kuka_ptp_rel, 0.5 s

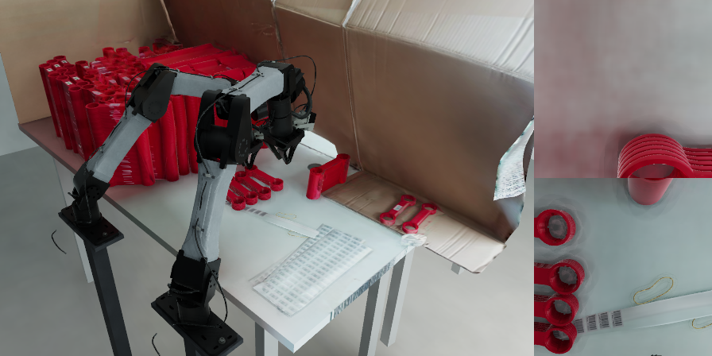R joints 20 119 118 -78 1 20, 414 -84 163, 19 5 -98, 0 -100 -5, 27. L joints -13 135 114 -63 -2 -12, 473 127 30, 12 1 -99, -1 -100 -1, 22. Camera -376 -828 783, 59 61 -53, 71 -70 0

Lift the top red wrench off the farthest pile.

R: GRIP(25.9)
L: PTP_REL {A1 0.01, A2 0.28, A3 0.24, A4 -0.22, A5 0.00, A6 -0.01}
L: GRIP(1.3)
